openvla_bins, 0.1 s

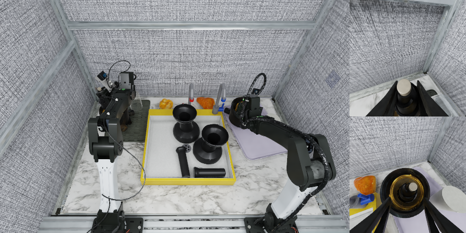R 373 -44 941, 32 -30 90, 93 26 -25, 64. L -368 -122 921, -91 -10 40, 34 -72 60, 36. Camera 862, 0 -64 -77

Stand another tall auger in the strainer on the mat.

128 128 128 128 128 128 176 129 134 135 127 128 128 0
